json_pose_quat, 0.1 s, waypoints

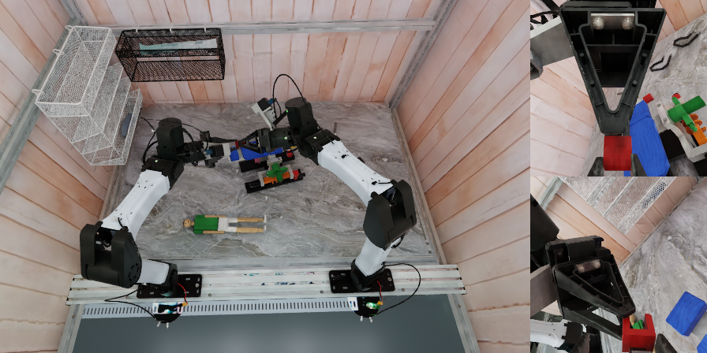R 348 49 291, 10 95 -29, 65 -28 -70, 46. L 347 83 281, 32 -92 -21, -75 -11 -65, 18. Camera -148 -5 966, 49 0 -87, -2 -100 -1
{"right": {"position": [0.348, 0.049, 0.291], "rotation": [0.543, -0.762, -0.255, -0.246], "gripper": 0.046}, "left": {"position": [0.347, 0.083, 0.281], "rotation": [0.158, 0.435, -0.647, 0.607], "gripper": 0.018}}

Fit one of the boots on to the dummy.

{"right": {"position": [0.353, 0.051, 0.281], "rotation": [0.536, -0.769, -0.248, -0.246], "gripper": 0.045}, "left": {"position": [0.347, 0.084, 0.281], "rotation": [0.157, 0.442, -0.646, 0.603], "gripper": 0.000}}
